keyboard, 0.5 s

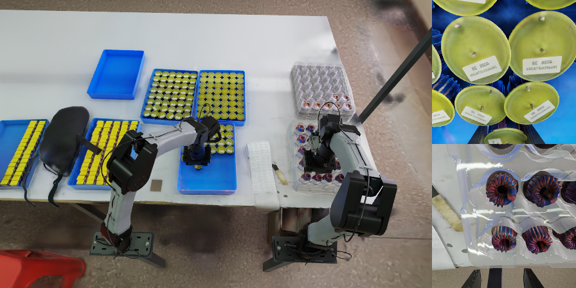R 347 839 380, -1 100 -2, 100 1 -7, 39. L -70 912 440, -1 100 -2, 100 1 -4, 34. Camera 913, 0 86 51, 100 0 0

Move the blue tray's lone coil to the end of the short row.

R> x1 L> d3 r41 w3 e7 l1 x11
